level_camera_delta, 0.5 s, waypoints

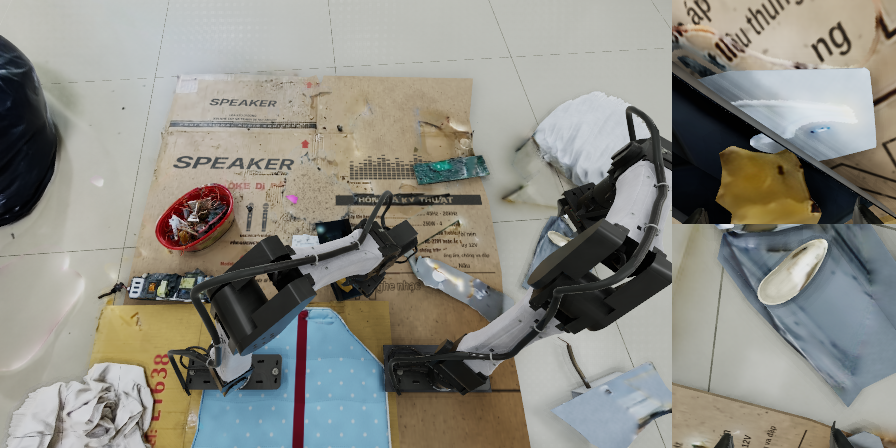R 509 688 298, 12 99 3, 30 -1 -95, 45. L 33 795 215, -16 98 10, 74 18 -65, 69. Camera 834, -1 92 40, 100 1 0

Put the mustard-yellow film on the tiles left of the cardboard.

R500500500500500500501 L490517497499500502499
